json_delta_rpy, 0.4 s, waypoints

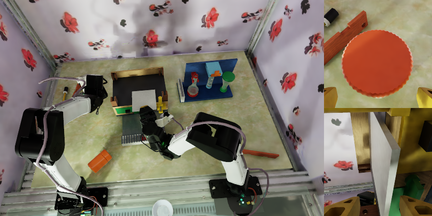R 327 43 101, 95 27 -17, -16 -5 -99, 35. L 452 298 85, 66 39 -64, 50 -87 -1, 73. Camera -117 -19 841, 52 -2 -85, -7 -100 -2

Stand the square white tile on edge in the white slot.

{"right": {"position": {"x": 19.2, "y": -2.8, "z": -3.2}, "rotation": {"roll": 0.7, "pitch": -0.3, "yaw": 0.1}, "grip": 0.38}, "left": {"position": {"x": 0.1, "y": 0.3, "z": 0.2}, "rotation": {"roll": 0.1, "pitch": -0.1, "yaw": 0.1}, "grip": 0.79}}
